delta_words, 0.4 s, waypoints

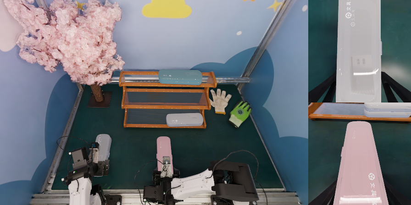R 69 853 262, 1 62 79, 100 -2 0, 71. L -269 852 282, 0 88 47, 100 1 -1, 92. Camera 877, 1 78 63, 100 -2 0

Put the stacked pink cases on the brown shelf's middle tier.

R right 31 up 59 away 27 tipaway 1 ccw 15 tipright 1 close 41 L left 1 down 4 away 5 tipaway 2 cw 1 open 1
